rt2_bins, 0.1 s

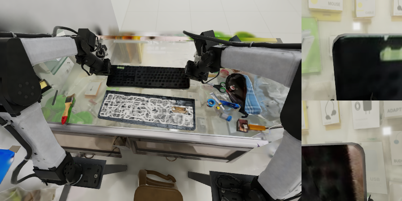R 456 -125 47, 36 21 -91, -10 -96 -26, 31. L 465 282 33, 28 -21 -94, -1 -98 22, 31. Camera 54 0 550, 45 9 -89, 9 -99 -5

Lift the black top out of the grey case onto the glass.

0 128 128 126 128 128 128 173 128 128 126 128 128 128 171
